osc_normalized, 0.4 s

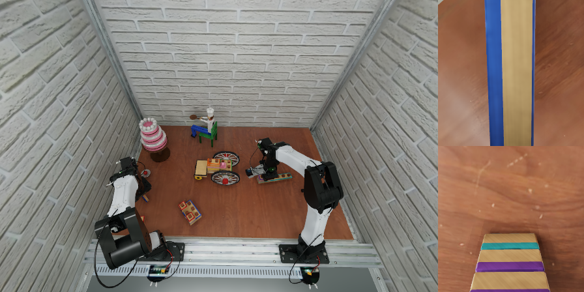R 346 -183 42, 1 0 -100, 98 18 1, 31. L 228 429 81, 16 20 -97, 77 -64 -1, 40. Camera -115 67 889, 62 0 -79, 1 -100 1

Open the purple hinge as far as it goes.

[0.002, -0.010, -0.002, -0.012, -0.001, 0.002, 1.00, 0.001, 0.000, 0.006, 0.004, -0.008, 0.000, 0.25]
